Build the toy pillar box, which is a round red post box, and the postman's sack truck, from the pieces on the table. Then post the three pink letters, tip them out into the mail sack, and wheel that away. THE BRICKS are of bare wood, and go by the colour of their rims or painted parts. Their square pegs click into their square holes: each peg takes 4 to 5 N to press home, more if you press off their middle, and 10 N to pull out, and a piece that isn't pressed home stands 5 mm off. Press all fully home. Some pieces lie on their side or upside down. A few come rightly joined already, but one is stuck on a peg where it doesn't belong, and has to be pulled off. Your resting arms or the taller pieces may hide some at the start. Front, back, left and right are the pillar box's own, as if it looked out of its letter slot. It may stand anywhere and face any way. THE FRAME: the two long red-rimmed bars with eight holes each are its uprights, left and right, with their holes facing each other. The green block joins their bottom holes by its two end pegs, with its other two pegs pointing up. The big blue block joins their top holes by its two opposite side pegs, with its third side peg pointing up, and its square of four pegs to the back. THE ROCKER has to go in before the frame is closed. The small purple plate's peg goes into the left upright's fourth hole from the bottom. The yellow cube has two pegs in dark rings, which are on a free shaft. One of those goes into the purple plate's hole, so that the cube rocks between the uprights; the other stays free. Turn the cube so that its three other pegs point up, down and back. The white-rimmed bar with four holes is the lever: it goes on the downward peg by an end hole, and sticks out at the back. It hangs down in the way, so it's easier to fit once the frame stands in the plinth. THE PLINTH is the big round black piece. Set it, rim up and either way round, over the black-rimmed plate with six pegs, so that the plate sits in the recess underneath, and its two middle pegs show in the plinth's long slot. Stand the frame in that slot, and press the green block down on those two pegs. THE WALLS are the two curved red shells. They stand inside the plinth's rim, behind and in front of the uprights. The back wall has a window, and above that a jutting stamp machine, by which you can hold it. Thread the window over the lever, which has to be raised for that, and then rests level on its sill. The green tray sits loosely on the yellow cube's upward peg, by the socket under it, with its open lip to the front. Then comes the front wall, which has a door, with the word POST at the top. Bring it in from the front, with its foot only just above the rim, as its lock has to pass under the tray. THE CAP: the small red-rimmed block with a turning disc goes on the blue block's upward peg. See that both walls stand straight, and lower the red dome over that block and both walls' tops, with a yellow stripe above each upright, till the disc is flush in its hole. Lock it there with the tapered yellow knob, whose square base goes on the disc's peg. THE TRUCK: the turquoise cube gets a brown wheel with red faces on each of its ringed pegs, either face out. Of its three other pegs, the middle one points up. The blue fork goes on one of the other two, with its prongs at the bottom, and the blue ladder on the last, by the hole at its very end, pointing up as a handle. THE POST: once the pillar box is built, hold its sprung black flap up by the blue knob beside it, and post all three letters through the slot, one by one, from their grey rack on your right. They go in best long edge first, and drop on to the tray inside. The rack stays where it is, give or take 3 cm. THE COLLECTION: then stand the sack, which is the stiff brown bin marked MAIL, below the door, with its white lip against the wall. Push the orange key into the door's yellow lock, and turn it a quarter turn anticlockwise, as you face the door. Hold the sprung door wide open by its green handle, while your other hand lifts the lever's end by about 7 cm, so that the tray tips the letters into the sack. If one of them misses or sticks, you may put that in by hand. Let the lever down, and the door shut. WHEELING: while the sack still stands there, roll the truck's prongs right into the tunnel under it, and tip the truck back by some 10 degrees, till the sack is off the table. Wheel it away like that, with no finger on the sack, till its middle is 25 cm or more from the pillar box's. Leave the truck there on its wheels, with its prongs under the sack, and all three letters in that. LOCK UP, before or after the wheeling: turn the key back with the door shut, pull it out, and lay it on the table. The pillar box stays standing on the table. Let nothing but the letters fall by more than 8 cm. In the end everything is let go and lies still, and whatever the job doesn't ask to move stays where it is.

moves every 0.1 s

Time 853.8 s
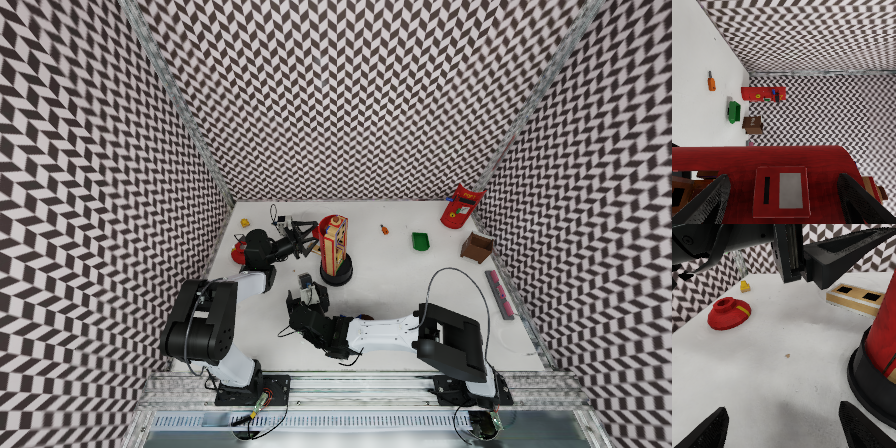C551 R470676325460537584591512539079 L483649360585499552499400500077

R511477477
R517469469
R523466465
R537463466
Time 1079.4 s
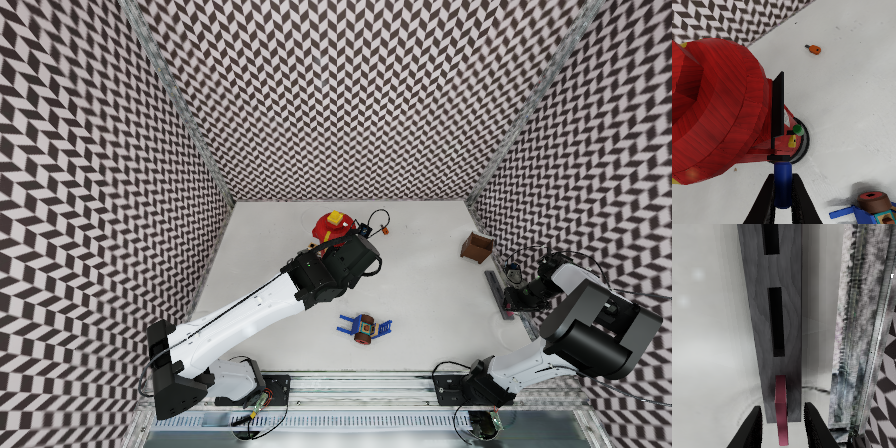C551 R641695315501600499600499497031 L506639330517569570585525454012

hold
hold
R499500499500500500469
R500500499500500500469
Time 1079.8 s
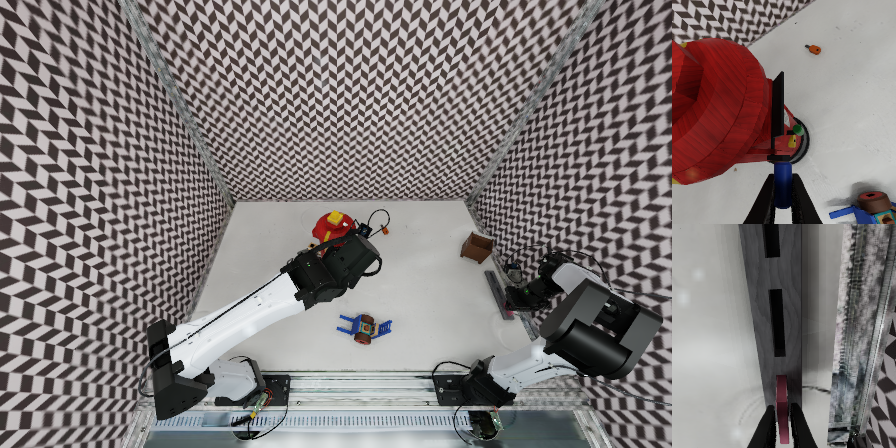C551 R641695315500600499600500497009 L506639330517569570585525454012

R500500499500500500487
R500501499500500500495
R500501499500500500495
R500501499500500499495
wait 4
R500497500
R500493500
R500488500
R501483500
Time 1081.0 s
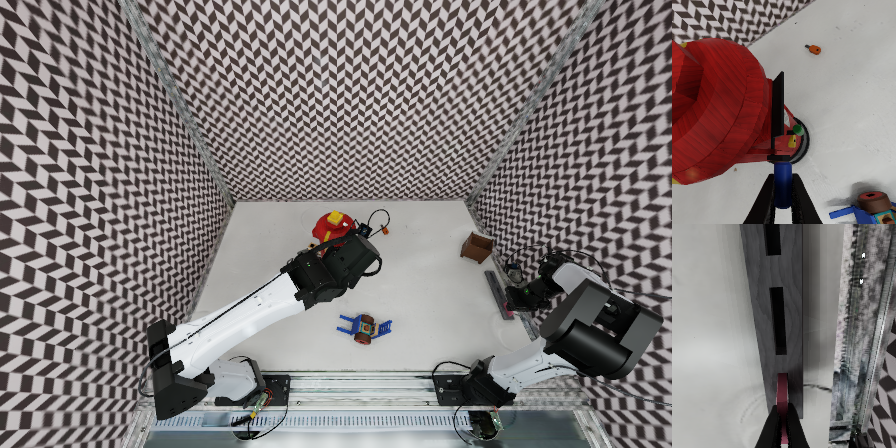C551 R641695315500600499600500496006 L506639330517569570585525454012

R501477501
R501474501
R498475507503501499495
R495477513505502498495
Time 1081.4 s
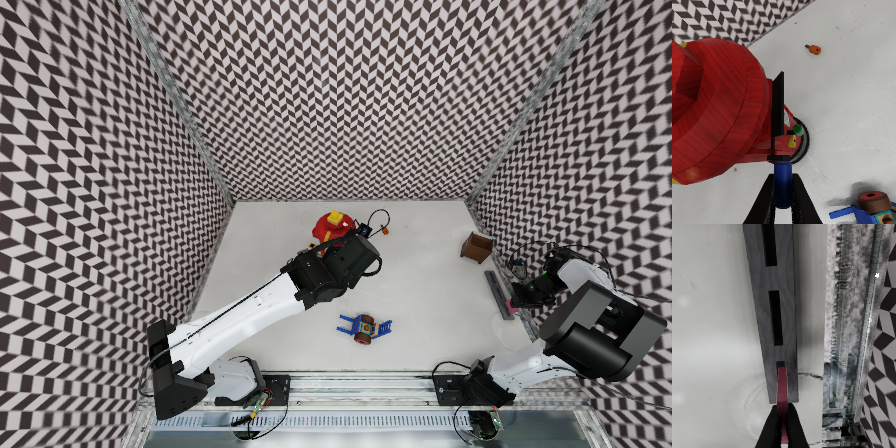C551 R641690315500600499600500496006 L506639330517569570585525454012

R490484523509504498495
R486489532512506497495
R484492542517508497495
R482495549520510498495
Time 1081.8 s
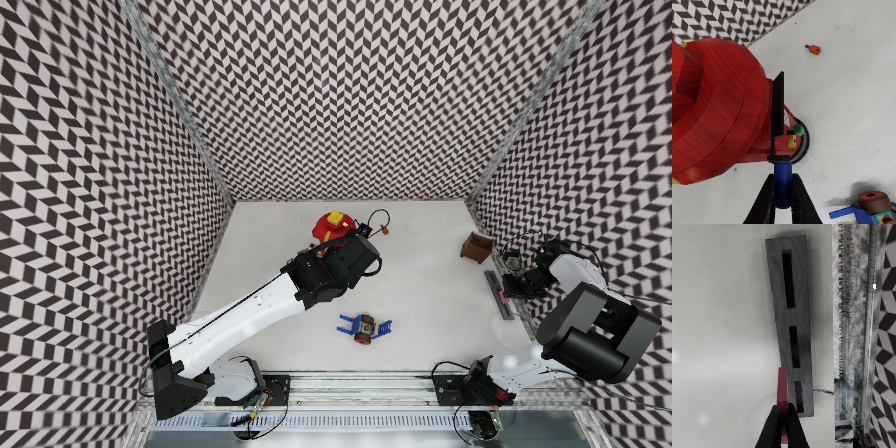C551 R637687324502600508600499491006 L506639330517569570585525454012

R475495555524512501495
R469493562527514502495
R460487567531514506495
R454482571534515509495
